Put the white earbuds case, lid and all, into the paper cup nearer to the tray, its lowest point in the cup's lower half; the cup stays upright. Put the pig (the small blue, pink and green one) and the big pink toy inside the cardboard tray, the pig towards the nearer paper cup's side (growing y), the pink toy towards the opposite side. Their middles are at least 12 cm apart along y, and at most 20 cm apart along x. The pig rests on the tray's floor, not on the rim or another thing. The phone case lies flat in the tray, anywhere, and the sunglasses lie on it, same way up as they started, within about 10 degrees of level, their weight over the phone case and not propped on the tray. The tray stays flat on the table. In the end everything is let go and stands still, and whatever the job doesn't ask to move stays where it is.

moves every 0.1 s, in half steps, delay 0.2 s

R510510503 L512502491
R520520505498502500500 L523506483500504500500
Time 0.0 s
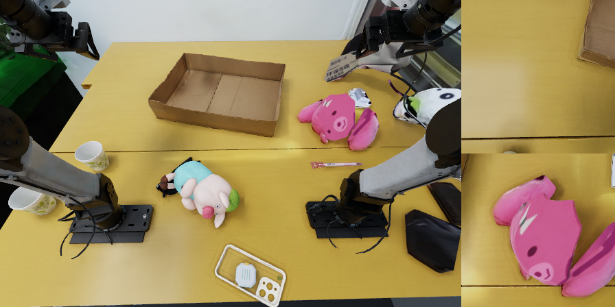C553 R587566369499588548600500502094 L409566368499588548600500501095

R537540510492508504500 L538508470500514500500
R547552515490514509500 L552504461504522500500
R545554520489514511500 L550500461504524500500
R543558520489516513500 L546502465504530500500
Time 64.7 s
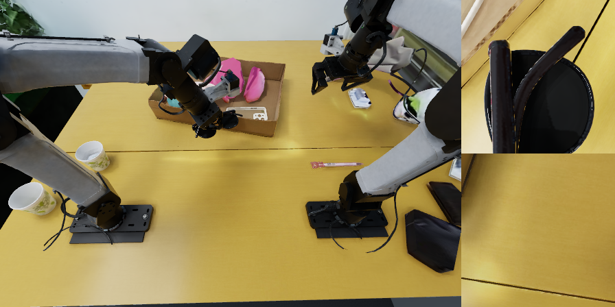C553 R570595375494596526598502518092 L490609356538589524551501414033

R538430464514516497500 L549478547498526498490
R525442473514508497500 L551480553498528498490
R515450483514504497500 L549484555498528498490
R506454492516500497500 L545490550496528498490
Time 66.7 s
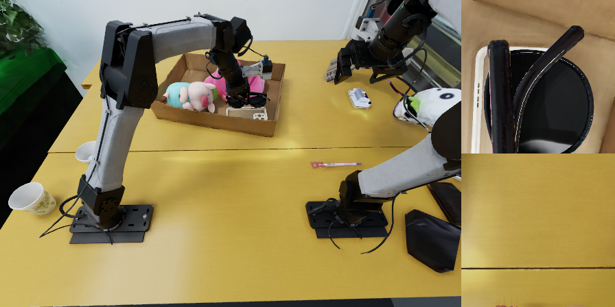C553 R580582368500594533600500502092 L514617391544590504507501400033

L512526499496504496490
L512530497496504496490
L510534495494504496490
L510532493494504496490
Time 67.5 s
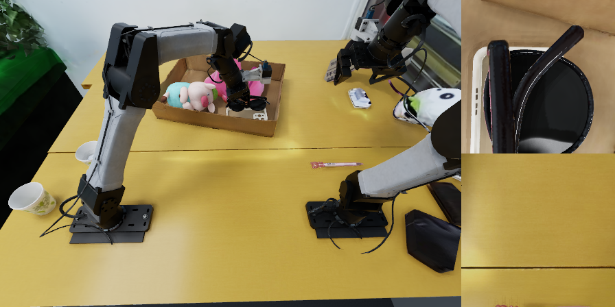C553 R580583368499595532600500502092 L514621392544590504505501400033

L510516495494502496490
L508514496496502496490
L504508498
L502500498
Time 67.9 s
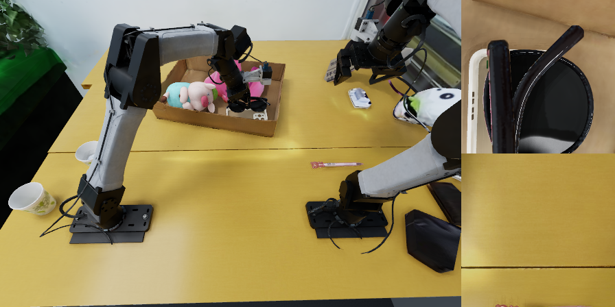C553 R580583368499595532600500502092 L515622391545589502505500400033

hold
hold
hold
hold
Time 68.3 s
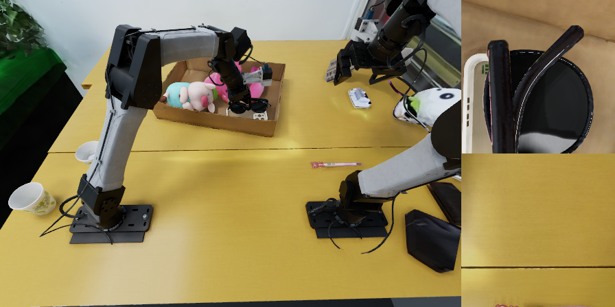C553 R580583368499595532600500502092 L515623391546589501504499400033

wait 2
L500496502
L501508512
L501520524502502498490
L502540536
L505558548504504498490
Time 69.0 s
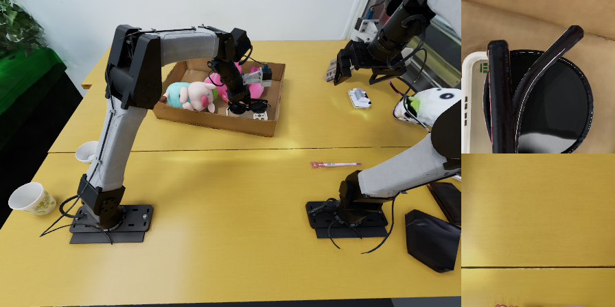C553 R580583368499595532600500502092 L515623391546589501504499400033

L504560536502506500490
L505552520
L506530508
L508518502502502498490
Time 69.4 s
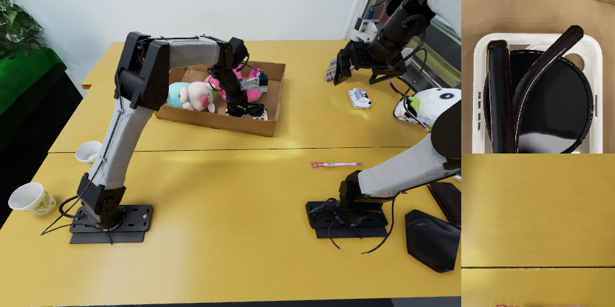C553 R580583368499595532600500502092 L514632396545589500504498400033

L506514500
L506510498
L504510498
L504510496
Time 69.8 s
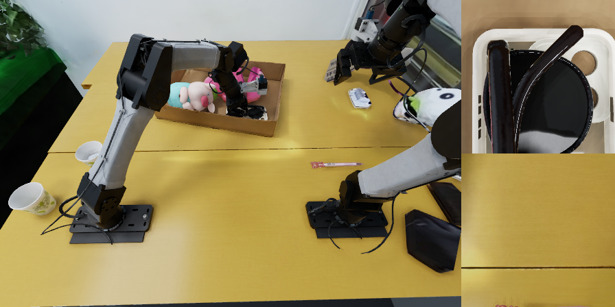C553 R580583368500595532600500502092 L514635397546589501502499400033

L504510496
L504510496
L504510496
L502510496
L502508498
L502506498
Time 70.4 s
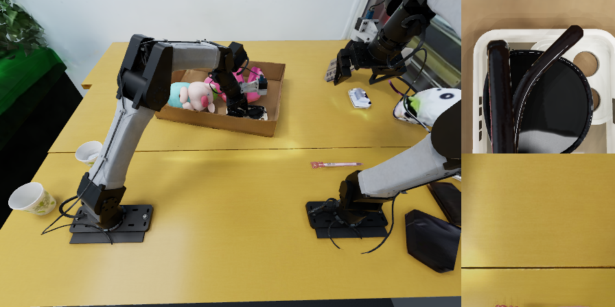C553 R580583368500595532600500502092 L514636397546589501502499400033

L500506498498500500514
L500506500498500500511
L500506500498500500509
hold
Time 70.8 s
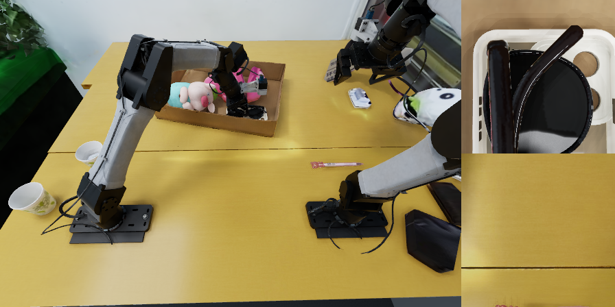C553 R580583368500595532600500502092 L514636397546589500502499400039

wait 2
L500492500
L500484500
L500456500
L500428500
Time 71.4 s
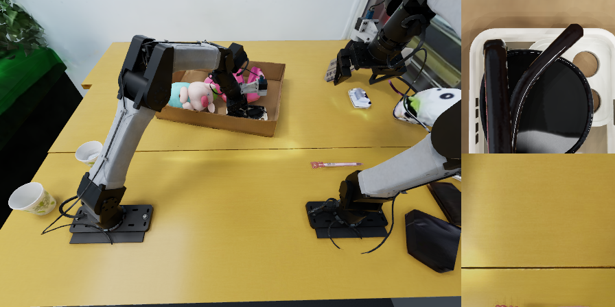C553 R580583368500595532600500502092 L514636397546589500502498400044

L496390496504500498500
L489368489
L474356471502500500525
L466334460504500498525
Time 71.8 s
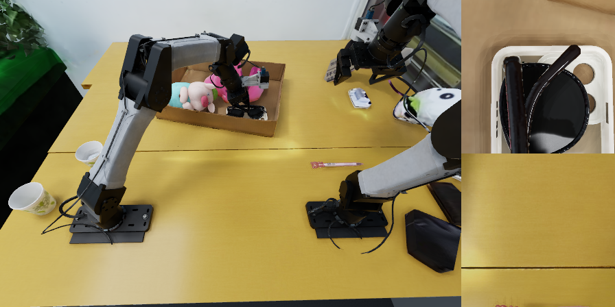C553 R580583368500595532600500502092 L515629398546589500502499400044

L468360464506500496538
L464352458508500494525
L457348454510500493513
L451344447508500494500
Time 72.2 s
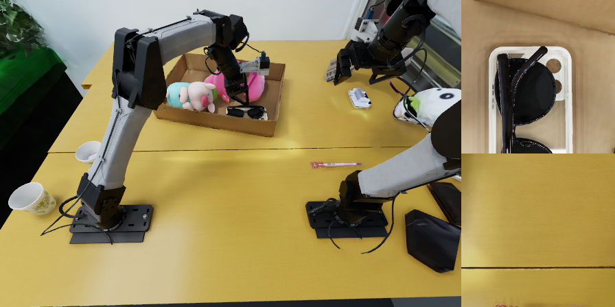C553 R580583368500595532600500502092 L513616395545589499502498400080

L460372460510500493500
L458372460510502493500
L462396464508502496500
L464406466506502496500
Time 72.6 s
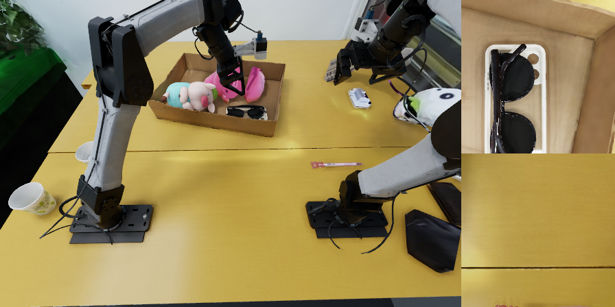C553 R580583368500595532600500502092 L509600389547588500502499400093

L470424472506500496500
L477434479508500496500
L483442485510500495500
L485446489510500495500
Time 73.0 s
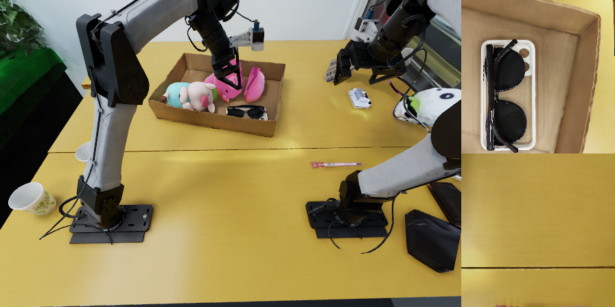C553 R580583368500595532600500502092 L505593386547588500502498400093

L487446491510500493500
L487446491512500493500
L490450493510500493500
L492462494508500496500
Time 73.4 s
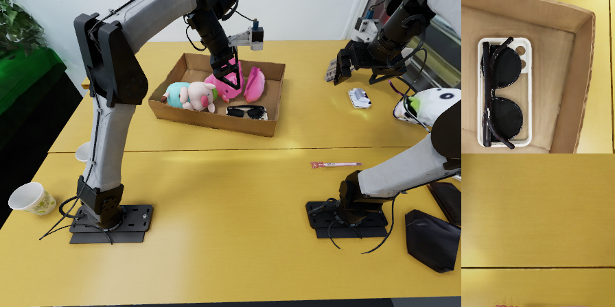C553 R580583368500595532600500502092 L505592385546589499502498400093

L494488498
L498508502
L500512502
L500512502
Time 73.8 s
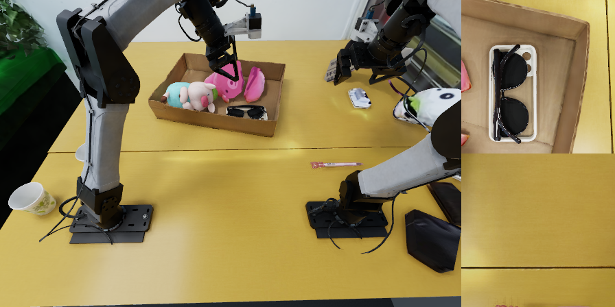C553 R580583368500595532600500502092 L503584384550587504502503400093

L502512502
L500512502
L502512502
L502510502
L502510502
L500510502
L502510502
L502506502
L500504502
hold
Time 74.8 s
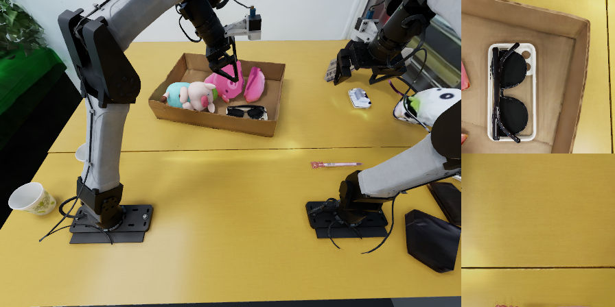C553 R580583368500595532600500502092 L503585384549587503502503400093

hold
hold
hold
hold
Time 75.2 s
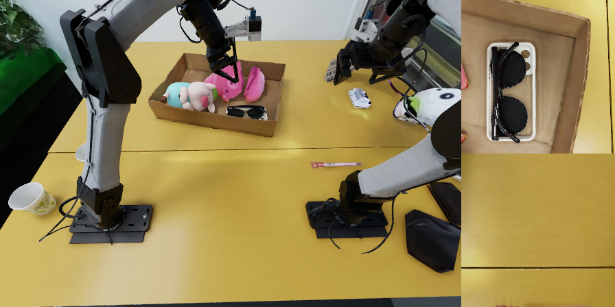C553 R580583368500595532600500502092 L503586385549587503502502400093

hold
hold
hold
hold
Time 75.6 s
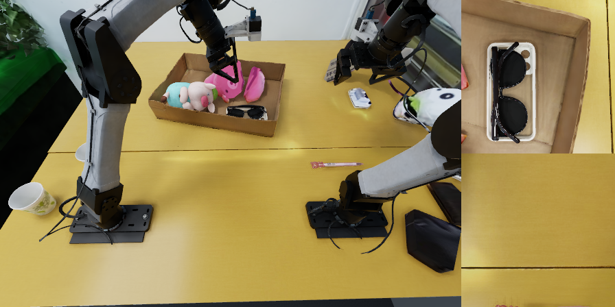C553 R580583368500595532600500502092 L503586385549587503502502400093

hold
hold
hold
hold
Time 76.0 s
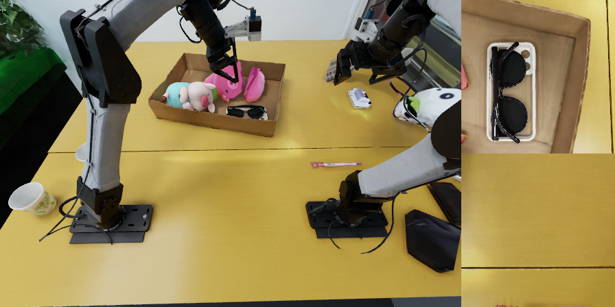C553 R580583368500595532600500502092 L503586385549587503502502400093

hold
hold
hold
hold
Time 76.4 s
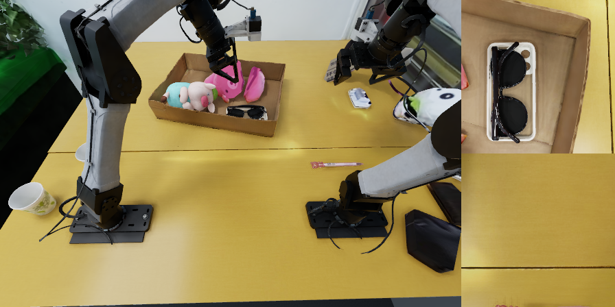C553 R580583368500595532600500502092 L503586385549587503502502400093

done
